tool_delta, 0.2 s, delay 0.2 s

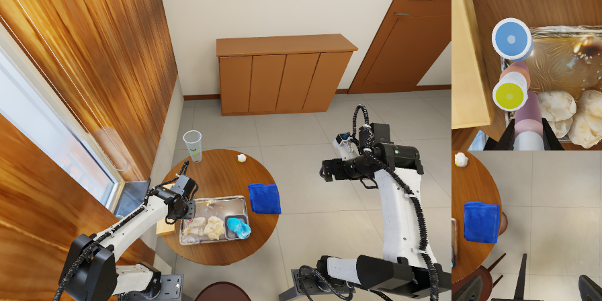R 365 560 384, -4 89 46, 100 1 6, 94. L -186 774 337, 1 97 24, 100 -3 5, 23. Camera 871, -2 75 66, 100 3 0

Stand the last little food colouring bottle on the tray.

R500500500500500500501 L500492509503502497495
